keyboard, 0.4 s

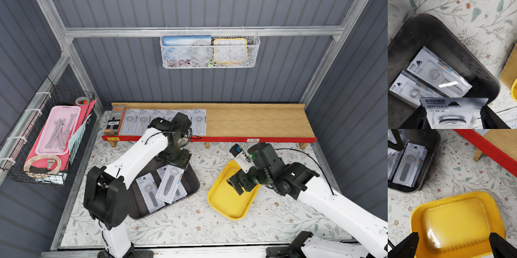R 154 710 357, -41 80 45, 74 0 67, 87. L -72 746 415, 7 100 7, 94 -4 -35, 68. Camera 902, -1 78 62, 100 1 0

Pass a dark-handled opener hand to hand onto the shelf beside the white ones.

R> a40 f12 s18 i7 e4 j1 L> d9 r1 w12 q12 l2 x13
